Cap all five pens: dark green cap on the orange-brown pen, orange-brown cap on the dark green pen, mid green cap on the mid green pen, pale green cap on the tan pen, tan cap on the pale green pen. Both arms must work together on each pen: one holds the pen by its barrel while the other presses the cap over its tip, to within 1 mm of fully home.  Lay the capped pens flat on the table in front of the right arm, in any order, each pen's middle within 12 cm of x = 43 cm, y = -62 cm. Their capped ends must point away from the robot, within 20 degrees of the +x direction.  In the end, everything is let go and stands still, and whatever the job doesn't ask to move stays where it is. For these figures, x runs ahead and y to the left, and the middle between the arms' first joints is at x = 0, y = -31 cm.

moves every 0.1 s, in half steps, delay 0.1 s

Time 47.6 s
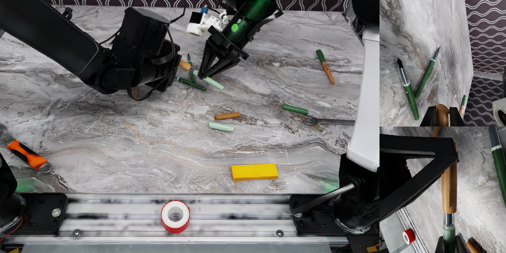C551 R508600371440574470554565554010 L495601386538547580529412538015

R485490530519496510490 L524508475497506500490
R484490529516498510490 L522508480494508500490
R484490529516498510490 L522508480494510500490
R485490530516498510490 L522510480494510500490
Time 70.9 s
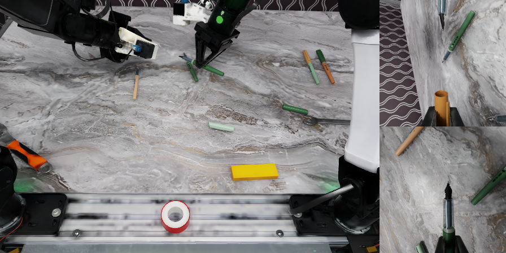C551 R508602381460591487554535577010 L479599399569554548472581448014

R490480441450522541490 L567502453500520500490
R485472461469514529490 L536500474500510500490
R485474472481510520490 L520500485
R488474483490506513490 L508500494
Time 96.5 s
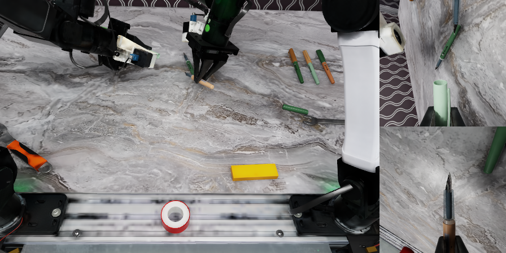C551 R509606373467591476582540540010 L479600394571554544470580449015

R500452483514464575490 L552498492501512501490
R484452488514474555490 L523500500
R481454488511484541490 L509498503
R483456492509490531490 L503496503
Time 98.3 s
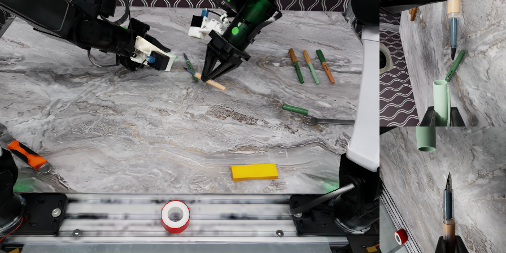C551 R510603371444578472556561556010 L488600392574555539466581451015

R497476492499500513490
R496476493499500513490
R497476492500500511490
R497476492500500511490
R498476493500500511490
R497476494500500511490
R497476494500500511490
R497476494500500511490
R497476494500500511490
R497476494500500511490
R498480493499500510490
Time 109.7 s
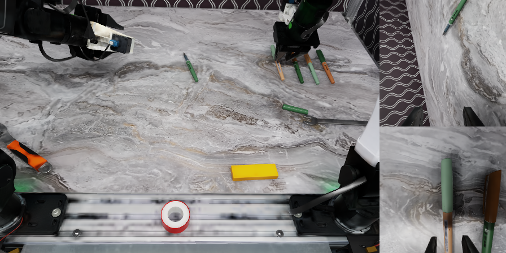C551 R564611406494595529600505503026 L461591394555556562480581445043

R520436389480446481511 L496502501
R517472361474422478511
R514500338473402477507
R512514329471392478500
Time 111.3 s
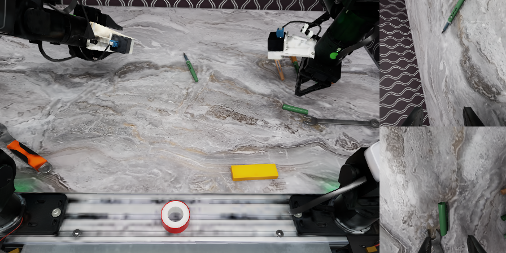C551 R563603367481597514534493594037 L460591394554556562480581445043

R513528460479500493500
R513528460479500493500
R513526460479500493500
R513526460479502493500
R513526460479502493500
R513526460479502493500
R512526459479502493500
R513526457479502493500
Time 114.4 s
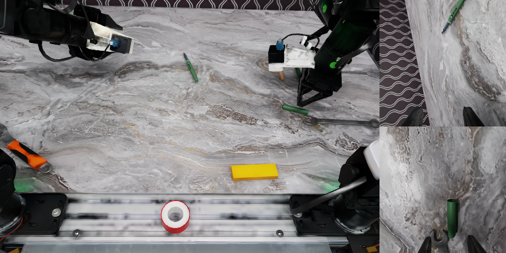C551 R565610364482598505531501595037 L460591394554556562480581445043

R506558520
R506542517
R507532513
R507524507503498497473
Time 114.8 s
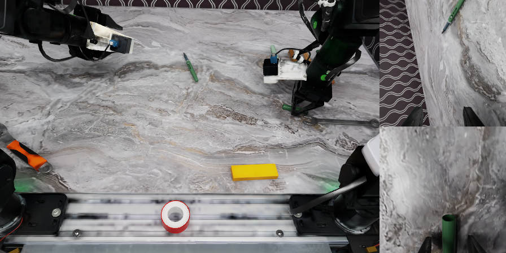C551 R565619365482598504530502595037 L460591394554556562480581445043

R506518503501498499473
R507514498500500497482
R507516496497500497493
R507508493497500497485
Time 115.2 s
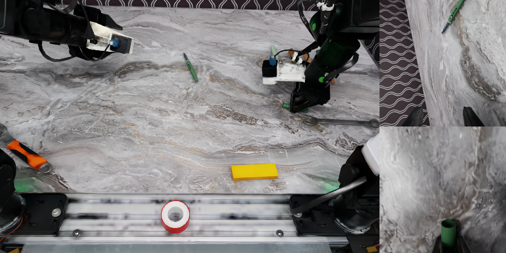C551 R565620367482598505530500596015 L460591394554556562480581445043

R505502491497500497486
R507458481497500497486
R505414472
R491376461496514496490
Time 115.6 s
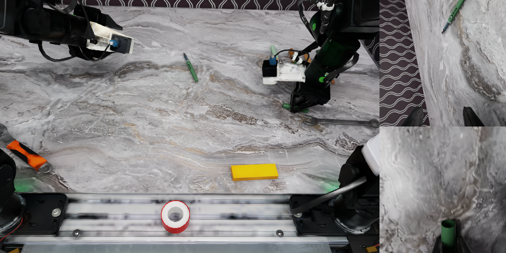C551 R565619366482598505530501596015 L460591394554556562480581445043

R475358457493530493490
R438398440481570488490
R409442424469606484490
R391482417468642481490
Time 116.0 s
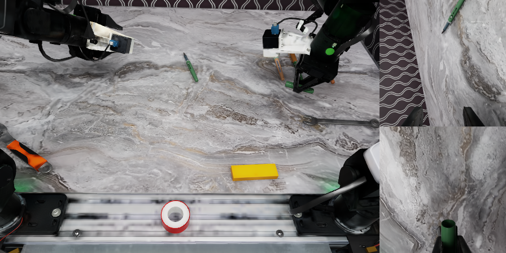C551 R557600362484599507543500590015 L460591394554556562480581445043

R391494431478668476490
R381498444494690475490
R362502448507704476490
R350504448518714481490
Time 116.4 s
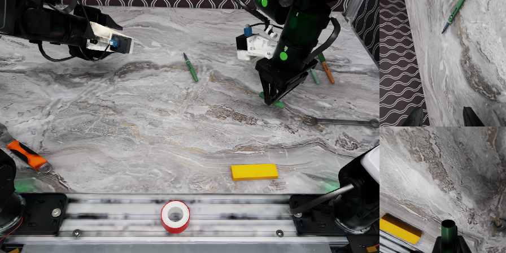C551 R541599351495600500582504557015 L460591394554556562480581445043

R340506447528722485490
R349520455534706491490
R358534463538690495490
R378560480537656496490
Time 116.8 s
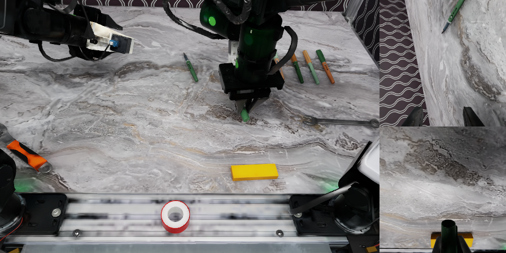C551 R526601345504600503600496504015 L460591394554556562480581445043

R400582498534624499490
R425586514528590502490
R454574531523558505490
R478546532520534505490
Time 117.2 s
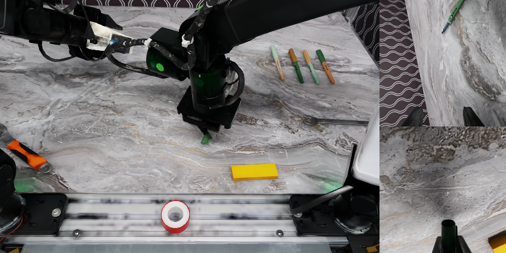C551 R512613340511599507591493459015 L460591394554556562480581445043

R491534527517520502490
R499526521513512498522
R505520518511508497522
R507510515510504496518
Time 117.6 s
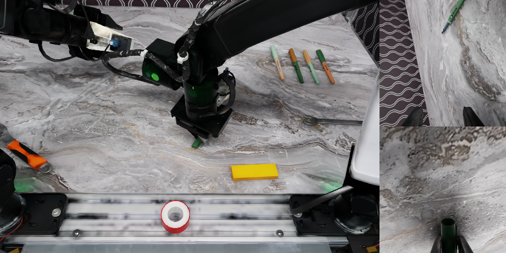C551 R508619342508599511585499447026 L460591394554556562480581445043

R510504513508504494500
R512496511507504493500
R512492511507504493500
R512450511507504493500
R510410513507502493500
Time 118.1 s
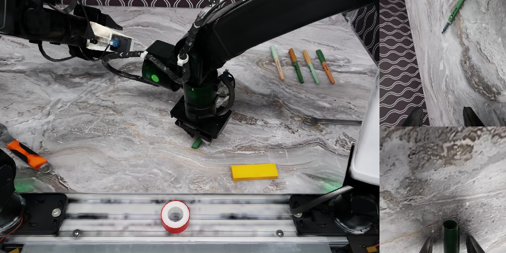C551 R508620343507599511585500447035 L460591394554556562480581445043

R508380535507494496500 L501500499
R510364554508484500500
R516396602507458498509 L518502478480492489500
R521434640507432496509 L535506458460484481500
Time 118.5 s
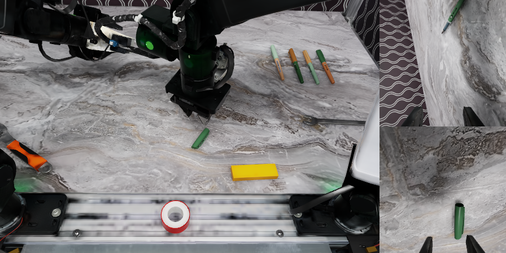C551 R506605348505599513586502450037 L460592394554556562480581444043

R516468674510410493505 L562510421426464470500
R505492685511396491500 L583508391402446464500
R494504677514392488500 L589510369389426468500
R484504667518394493500 L581518361384410477500
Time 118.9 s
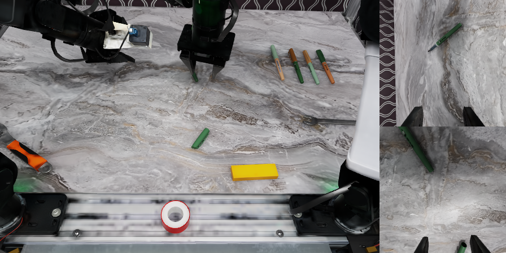C551 R509600375500599516598503481043 L472592383556568548497559420043

R479516632520414494500 L571530357388396492500
R478530604517432494500 L561534359395388505500
R481536563513456496500 L557542363410380519500
R481532543510474498500 L551544369424376527500
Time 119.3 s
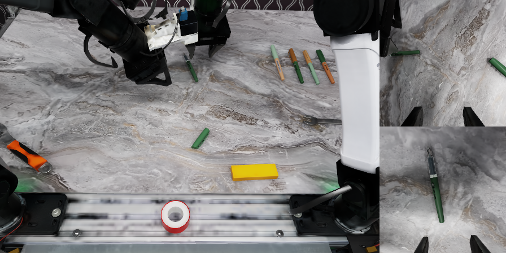C551 R508605395496598520598500519043 L491593362546584528534513407043

R484514529510486501500 L537548389447384532500
R488502521510492501500 L526550409465394530500
R492500517507496501500 L503558448482418527500
R495500514506498500500 L494564475492440523500
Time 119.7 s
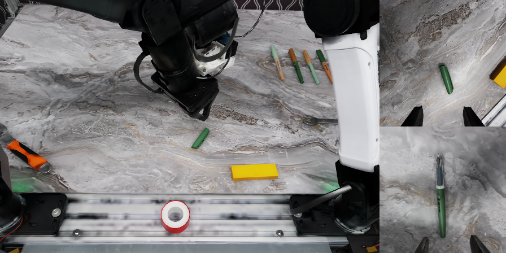C551 R507608397494597522596500527043 L504598344527594518568495427043

R496502513 L484552496499462516500
R496502513 L485536505503476511500
R496500513 L486518506504488507500
R497500511 L486514503504494507500
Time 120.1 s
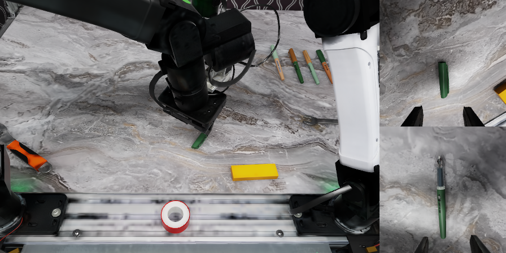C551 R506608398494597522596500527043 L505605341516597519584496445043

R496500513 L483514500503496508500
R496500513 L480514500504498510500
R496500513 L480516500503498511500
R497500514 L480516500503498511500
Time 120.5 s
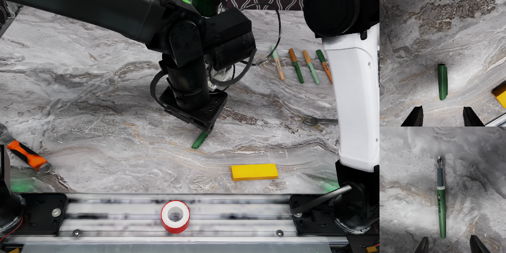C551 R506608398494597522596500528043 L505605341517597519584496446043

R496500513 L480516498503498511500
R497500511 L480514498503498511500
R497498511 L482514499503498511500
R497498511 L480514498503500511500
R497498511 L480514498502500510500
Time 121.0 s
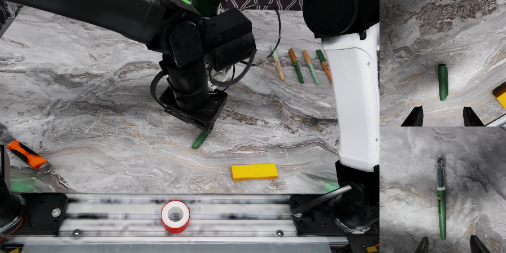C551 R506608398494597522596500528043 L505606341517597520585496447043

R497498511 L482512499502500510500
R499498510 L480514498503500511500
R499498510 L480514498503500511500
R499498510 L482512499502500510500
R499498510 L482512499502500510500
R499498510 L482512499502500510500
R500498508 L480512498503500511500
R500496508 L480514498503500511500
R500494508 L482512499502500510500
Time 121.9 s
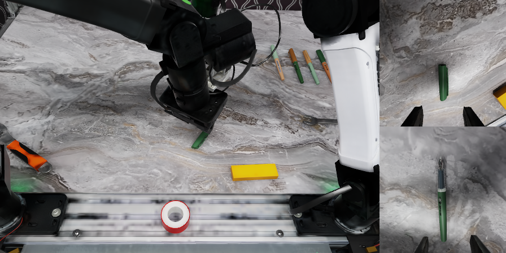C551 R506608398494597523596500528043 L505606341517597520585496447043

R500494506 L482512496502500510500
R500494506 L482512496502500510500
R502496507 L482512496502500510500
R502496507 L482512496502500510500
R500496506 L482512496502500510500
R500496506 L482512496500500508500
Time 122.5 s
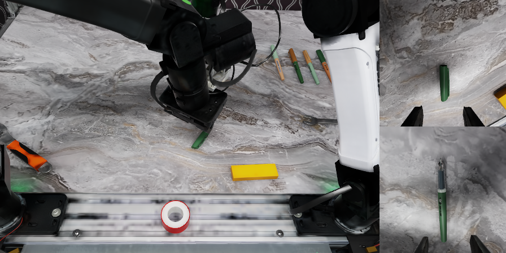C551 R506608398493597523596500528043 L505606342516596521585497447043

R500496506 L484512496500500508500
R502496507 L487512496500500506500
R500496506 L490508496
R500496506 L491508495
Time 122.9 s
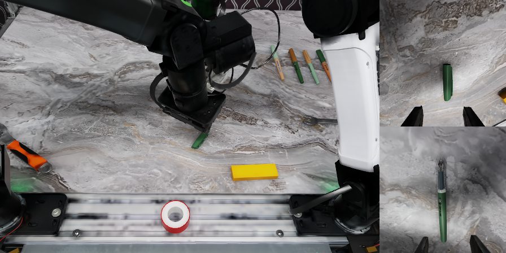C551 R506608398494597523596500528043 L504606342514597521585499447043

R500496506 L493506496
R500496506 L494506497
R500496506 L494504497
R499496504 L494504497
R502504507503496500500 L496512493
R502512507501492501500 L497520489499498501500
R499534510500492500500 L504540493
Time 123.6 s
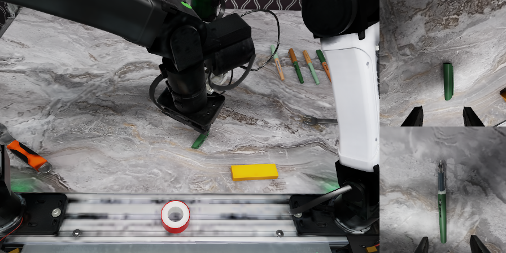C551 R506608399493597524596500529043 L503607341513597521585500447043

R497556511 L513556498
R499568510 L519562507
R499568507 L520558508
R500552503 L519542507
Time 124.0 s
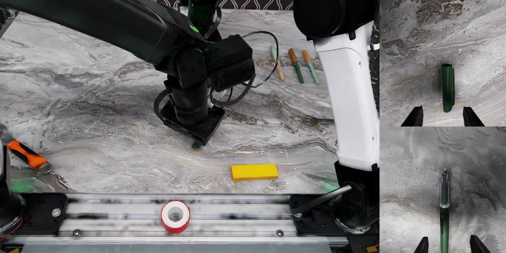C551 R504613401493597525595499532043 L504614340511597520585501447043

R501538501 L517532505503498494500
R503532497499500501494 L513526504503498494495
R504532496499500501494 L509526503501498496495
R506536494497500500467 L504522501501500499470
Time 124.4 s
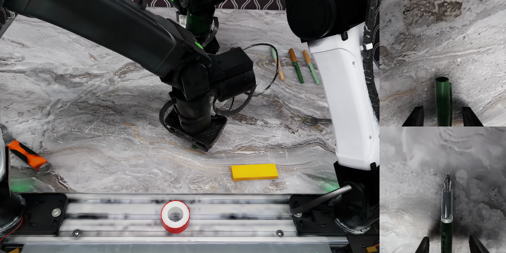C551 R504619402493597525595499532040 L506620341512597521585501448040

R506536494497500500470 L499524499500500500473
R508536491496502499484 L494526497499500501485
R512536487493502496500 L491526495
R515538484491502495500 L491528495497500503493
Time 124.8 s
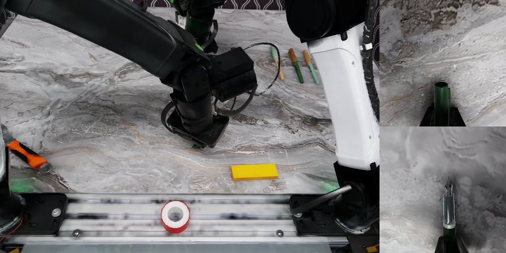C551 R502620404490596527595500532011 L507620342514596522585500448015

R515538484491502495500 L490528493497500503493
R517536483491502495490 L486512492496500504485
R517532483491502495490 L481494490496500504485
R521504476491502495490 L471450486496500504486
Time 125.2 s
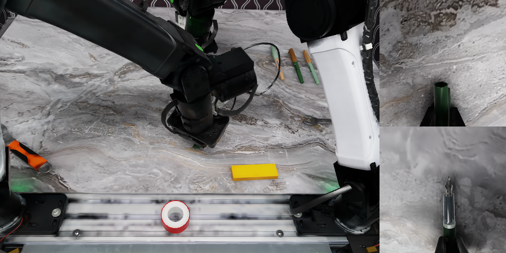C551 R502620404490596527595500532010 L507620342514596523585500448015

R526474470491502495490 L461406482
R532428458491502495490 L459374488497504500490
R537384450491502495490 L470356499498508493490
R534360455 L468388528501528487490
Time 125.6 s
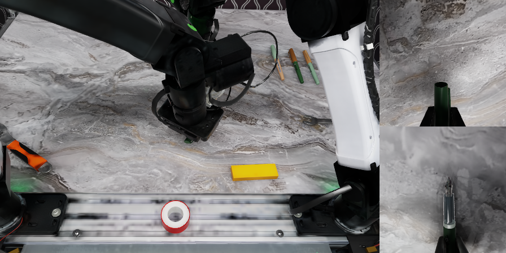C551 R504619401493597524595499532010 L503610340511597522585502447015

R525352468 L457428548501548487490
R518388476 L451468572508570486490
R517430477 L456488583517588480490
R515464478 L472492590532602472490
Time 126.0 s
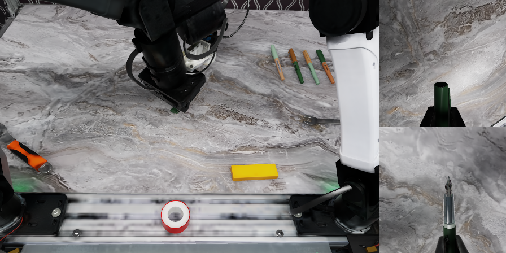C551 R506602399492597525595500532010 L495601350520596520575498434015

R514474483 L486482598546610467490
R509472479492494506490 L498472603562614465490
R508474469486486512490 L506464609576614465490
R507476440471468527490 L507462612591612468490
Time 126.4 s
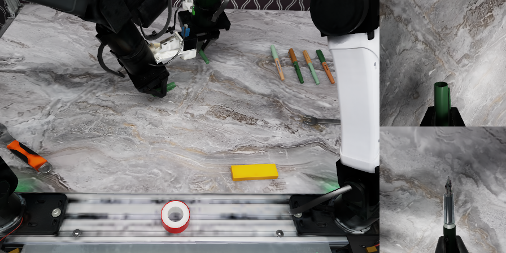C551 R508602396493598521594500533010 L485605366536591521542504409015

R508478416457456542490 L505460613603610474490
R509480389450446560490 L504458614613606484490
R505478374448440575490 L504460617620600490490
R493476377456446580490 L516462596614590496490
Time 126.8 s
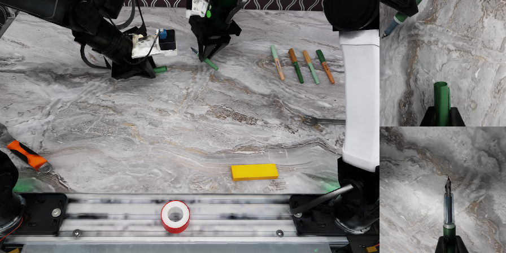C551 R511603388475597499586522547010 L480605383554577533501539408015

R484470390466454581490 L530462573606582499490
R477464414479466568490 L554454536585570495490
R476458438488476555490 L571454510565560493490
R477454464497486541490 L559458496544542492490
